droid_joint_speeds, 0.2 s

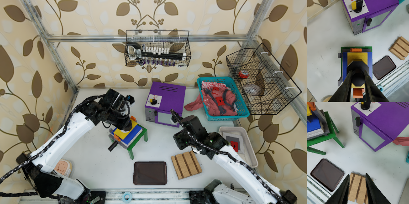R joints 33 59 55 -47 1 1, 241 -150 195, 53 34 -78, 54 -84 0, 32. L joints -35 86 92 -70 1 1, 292 102 250, 36 -27 -89, -59 -81 0, 24. Camera -123 -40 907, 63 1 -78, 0 -100 -1

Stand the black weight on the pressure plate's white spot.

[0.00, 0.00, 0.00, 0.00, 0.00, 0.00, 0.65, 0.00, -0.01, -0.01, 0.00, 0.00, -0.01, 1.00]
